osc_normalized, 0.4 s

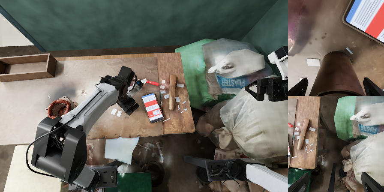R 287 -328 296, 46 6 -89, 9 -100 -2, 87. L 327 155 57, 5 -6 -100, -75 -67 0, 94. Camera 113 78 727, 35 -2 -94, -5 -100 0

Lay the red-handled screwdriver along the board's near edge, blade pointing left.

[0.136, 0.253, -0.210, 0.041, -0.043, 0.245, -0.59, -0.008, 0.008, 0.109, 0.001, 0.003, 0.000, -0.99]
